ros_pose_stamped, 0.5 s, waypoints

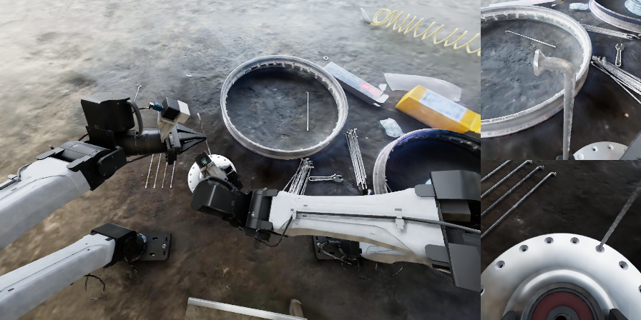R 190 87 84, 66 46 -60, 58 -81 2, 61. L 258 103 185, 31 -88 -37, -94 -34 2, 2. Camera 26 2 565, 41 0 -91, -1 -100 0
right_pose: {position: {x: 0.1896, y: 0.0867, z: 0.0843}, orientation: {x: -0.851, y: -0.277, z: -0.427, w: 0.130}}
right_gripper: {position: 0.0614}
left_pose: {position: {x: 0.2579, y: 0.1029, z: 0.1851}, orientation: {x: 0.681, y: -0.472, z: 0.452, w: 0.329}}
left_gripper: {position: 0.0022}

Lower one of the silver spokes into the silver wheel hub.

right_pose: {position: {x: 0.1909, y: 0.0870, z: 0.0754}, orientation: {x: -0.856, y: -0.274, z: -0.419, w: 0.126}}
right_gripper: {position: 0.0536}
left_pose: {position: {x: 0.2543, y: 0.0996, z: 0.2112}, orientation: {x: 0.664, y: -0.477, z: 0.462, w: 0.342}}
left_gripper: {position: 0.0000}
